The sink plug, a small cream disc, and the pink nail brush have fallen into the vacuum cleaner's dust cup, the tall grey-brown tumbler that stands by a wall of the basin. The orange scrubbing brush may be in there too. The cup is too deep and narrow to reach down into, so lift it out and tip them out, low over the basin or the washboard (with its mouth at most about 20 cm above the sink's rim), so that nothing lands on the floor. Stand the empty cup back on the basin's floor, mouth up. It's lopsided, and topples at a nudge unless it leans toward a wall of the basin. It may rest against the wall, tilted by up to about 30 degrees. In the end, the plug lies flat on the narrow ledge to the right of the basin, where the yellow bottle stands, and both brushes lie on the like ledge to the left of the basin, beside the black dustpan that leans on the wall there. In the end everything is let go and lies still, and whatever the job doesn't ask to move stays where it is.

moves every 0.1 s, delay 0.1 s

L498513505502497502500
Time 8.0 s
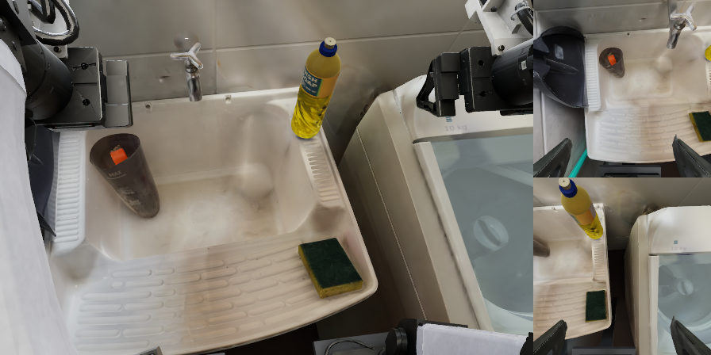C559 R570587333495587548599498514092 L459588318495588547599498515092

L497525511504493504500
L497534512505490506500
L497535511505487506500
L495533509505485506500
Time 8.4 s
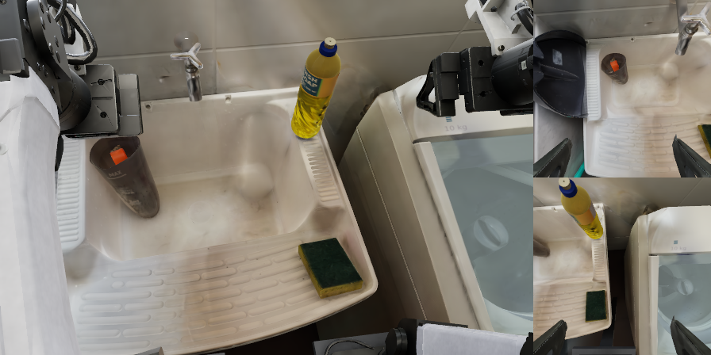C559 R570587333495587548599498514092 L458597323489585551598502518092

L494534509505484506500
L493535509506483507500
L493536509506483507500
L493524504505486506500
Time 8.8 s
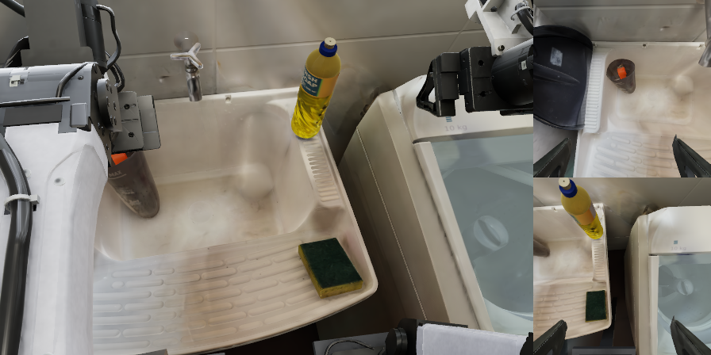C559 R570587333495587548599498514092 L458611329477581554595507530092

L494523504505485506500
L494525508507485507500
L495533510507484507500
L494527505504486505500
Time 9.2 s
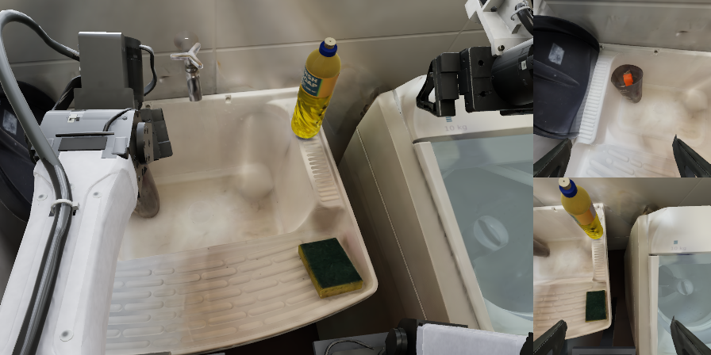C559 R570587333495587548599498514092 L458620332466575556591511541092

L495529505503485506500
L495529510505485507500
L496537511505484508500
L494529504503486506500
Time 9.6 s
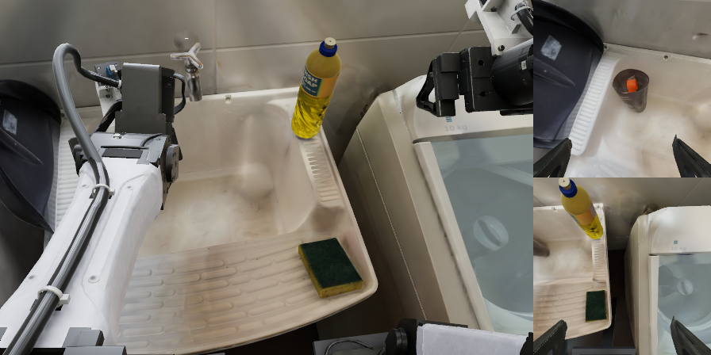C559 R570587333495587548599498514092 L458631337455570555585514551092

L495527505504486506500
L495527511507485507500
L497536512506484508500
L496529504503486507500
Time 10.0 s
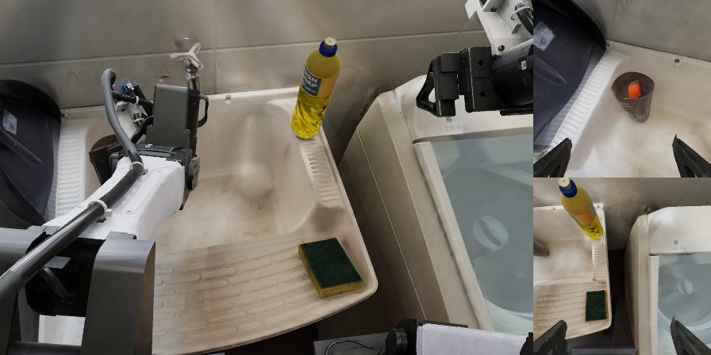C559 R570587333495587548599498514092 L458642341445565553578516561092

L495525505505486507500
L495525511508486508500
L496533514507485509500
L497523509506488507500
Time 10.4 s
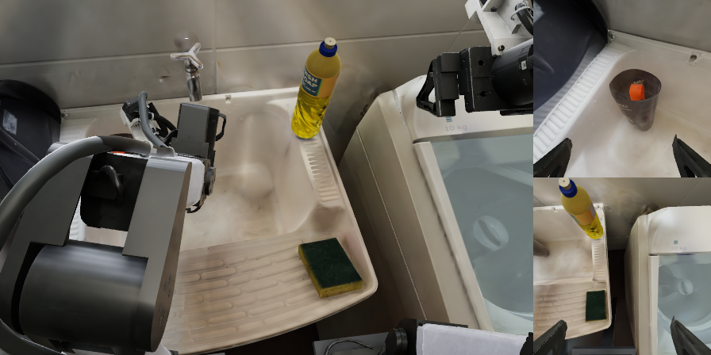C559 R570587333495587548599498514092 L458655344435560547569520569092

L497517515509488507500
L498515522512487508500
L499526523511486509500
L499518515509489507500
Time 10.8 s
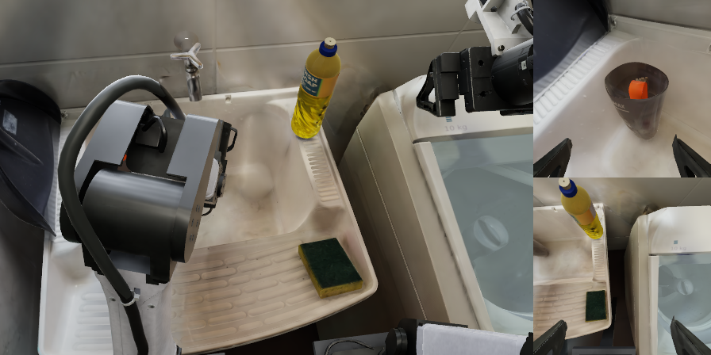C559 R570587333495587548599498514092 L458666348427554542560522576092

L499517515511489508500
L499519518513488509500
L501529519513487510500
L500520511511490507500
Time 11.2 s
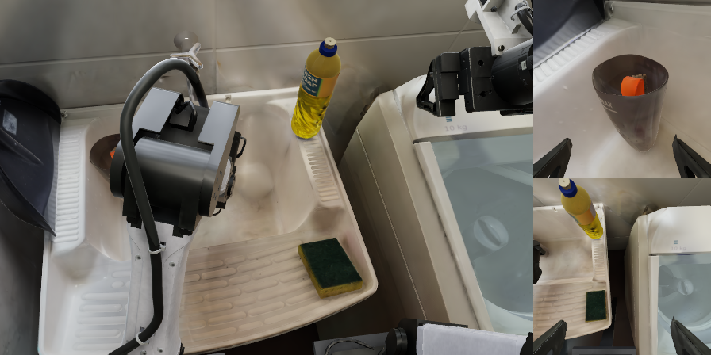C559 R570587333495587548599498514092 L458676352419546537551522583092

L500518510512490508500
L501521511513489509500
L503531511513488510500
L502522504511491508500
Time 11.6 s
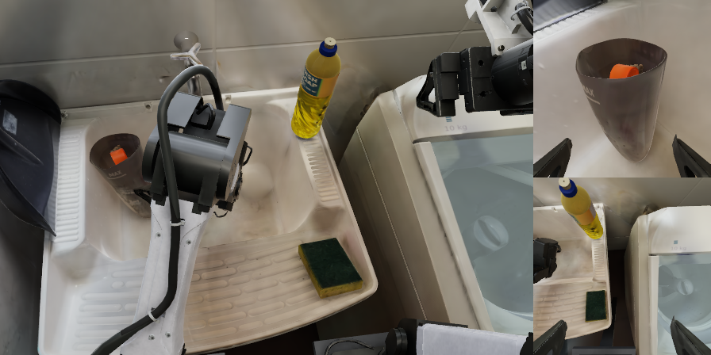C559 R570587333495587548599498514092 L459687356413538532542520589092

L502519504514491508500
L503517506514491508500
L504521506514492508500
L504519503514493507500
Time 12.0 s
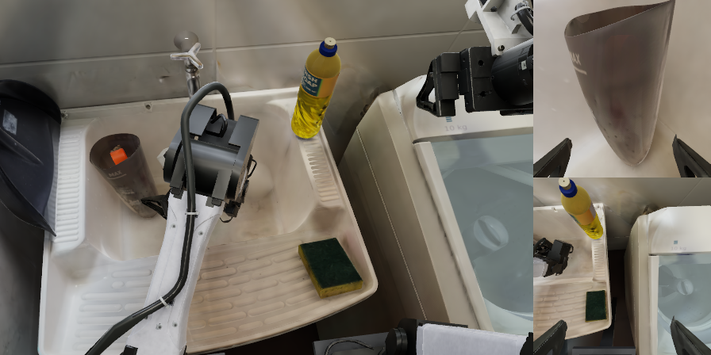C559 R570587333495587548599498514092 L459697356408530526533519593092

L503510504513495506500
L503506505513496505500
L503505505512497505500
L503507504510497504500
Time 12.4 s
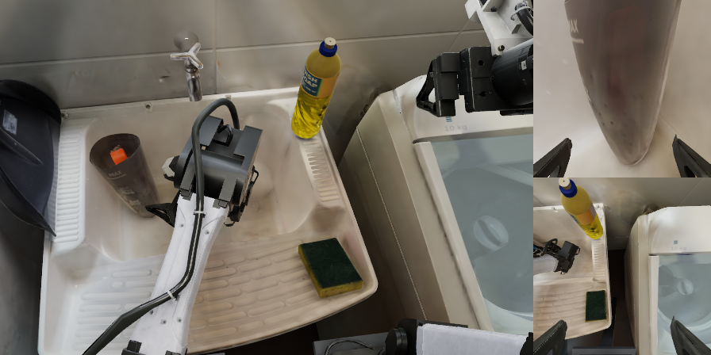C559 R570587333495587548599498514092 L460702356406524523527515595092

L503508502509498504500
L504507503509498504500
L504506503508499504500
L504506504509499503500
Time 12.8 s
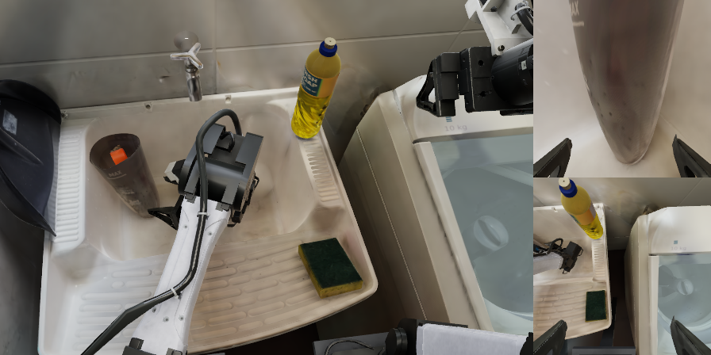C559 R570587333495587548599498514092 L460705356404521521524513596092

L503505503508499503500
L502503503507499503500
L502501503507500502500
L502499503506501502500
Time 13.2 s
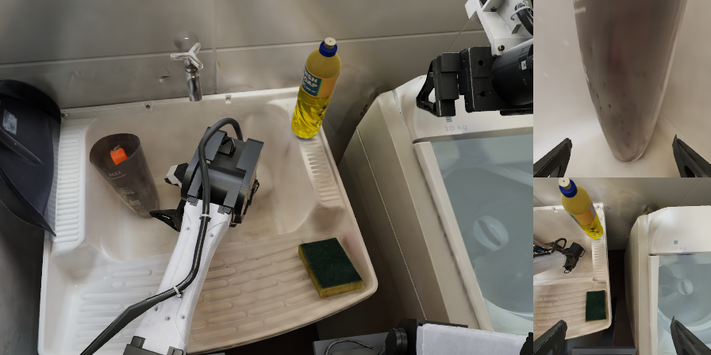C559 R570587333495587548599498514092 L460707356404519519522511597092

L502498503504501502500
L502498502503501503500
L502498502503501503500
L502499502502501502500
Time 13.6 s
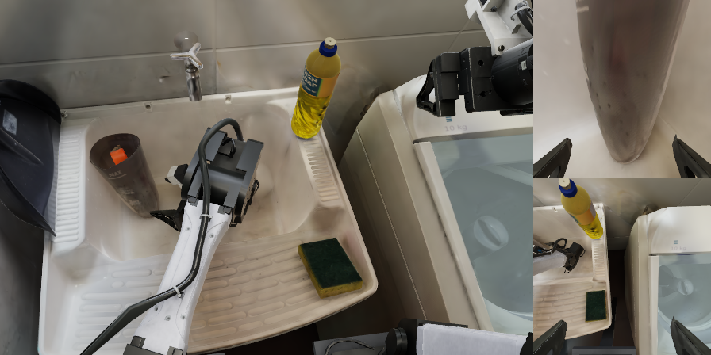C559 R570587333495587548599498514092 L461707356404518520522508597092

hold
hold
hold
hold
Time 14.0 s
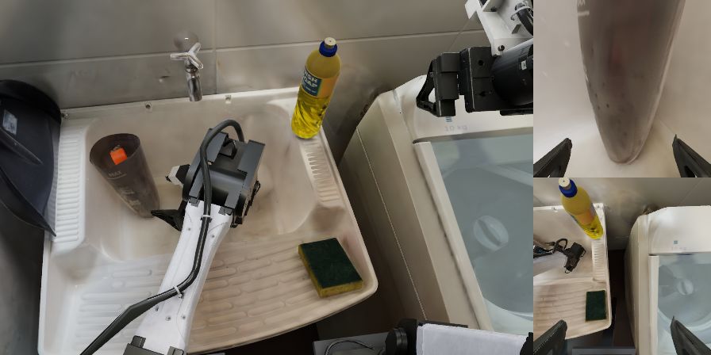C559 R570587333495587548599498514092 L461707356404517521522507597092

hold
hold
L494503502
L487507504
L479509502496500501500
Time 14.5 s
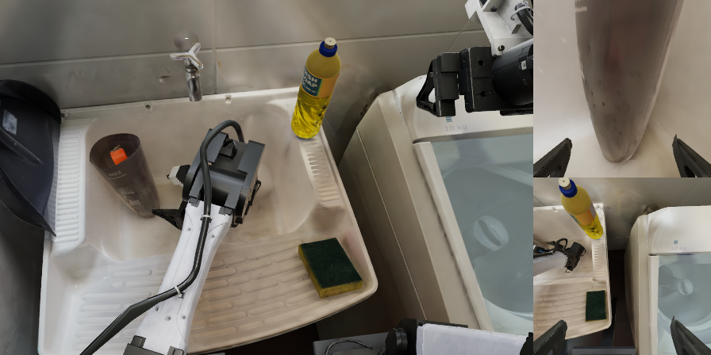C559 R570587333495587548599498514092 L461708358404517522523501597092

L473507498490500503500
L475503496487499503500
L478500495485500504500
L482499498489500502500
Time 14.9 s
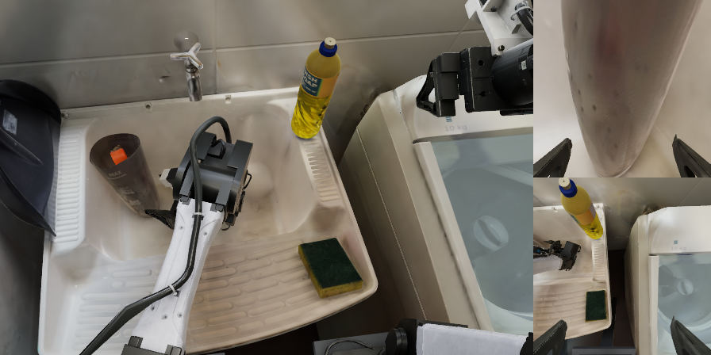C559 R570587333495587548599498514092 L456711360404517523523498597092

L484499497489500502500
L484499497490500502500
L485500497493500501500
L485501495491500501500
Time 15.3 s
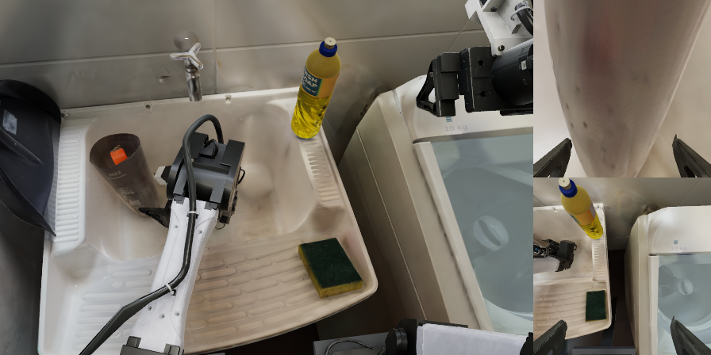C559 R570587333495587548599498514092 L453711361404516523523500597092

L486502494491500501500
L487503495492500500500
L487504495493500500500
L488505494494500499500
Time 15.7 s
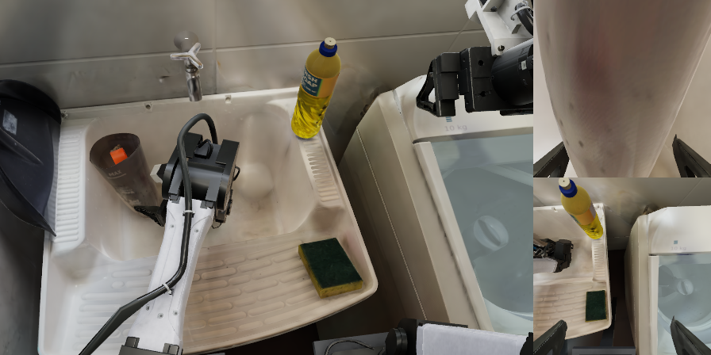C559 R570587333495587548599498514092 L450711361404515523523502597092

L489506493493500499500
L492506493493500499500
L494506494495500499500
L494506494496500498500
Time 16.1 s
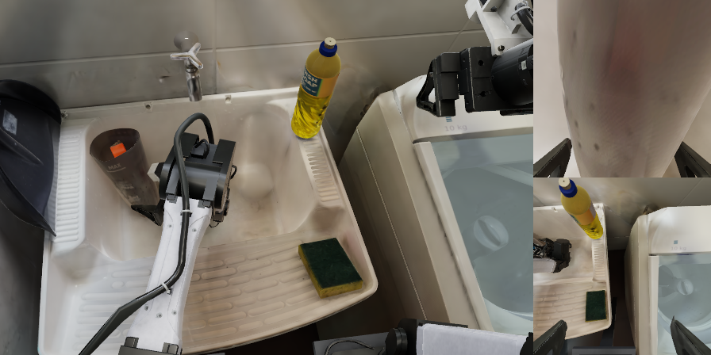C559 R570587333495587548599498514092 L449711361404514522523504597092

L494506494496500498500
L495505495496500498500
L497503498
hold
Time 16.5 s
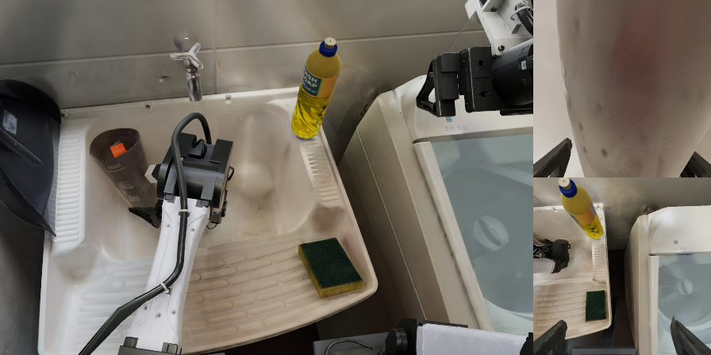C559 R570587333495587548599498514092 L447712360404516521523506597092

hold
L500500500500500500468
L500499500500500501468
L499498500500500501482
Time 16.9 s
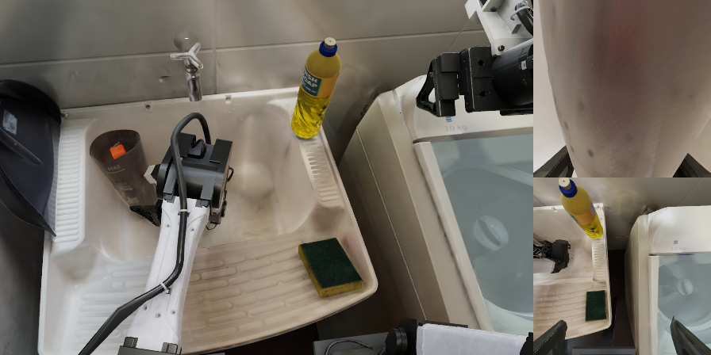C559 R570587333495587548599498514092 L447713360404518522524507597079

L499498500500500501482
L500498500501499501482
L500498500
L500498500
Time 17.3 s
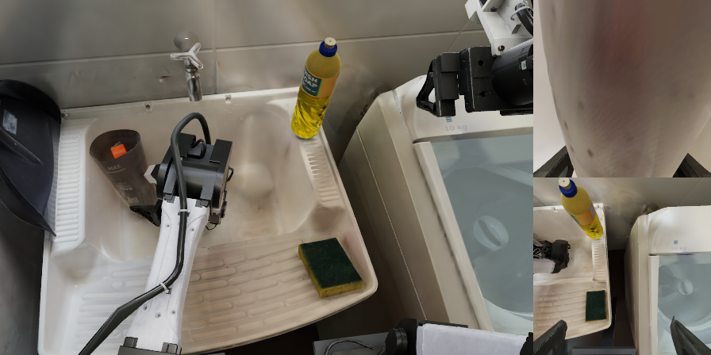C559 R570587333495587548599498514092 L447713360404518522524508597079

L500498501
L500498501
L500498501
L500498501
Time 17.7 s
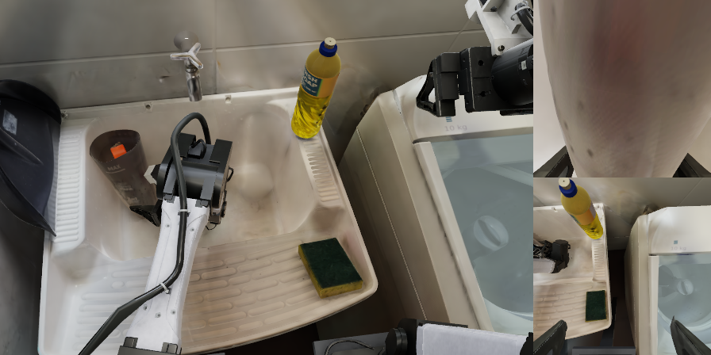C559 R570587333495587548599498514092 L447713360404518522524508597079

L500498500
L500498500
hold
hold
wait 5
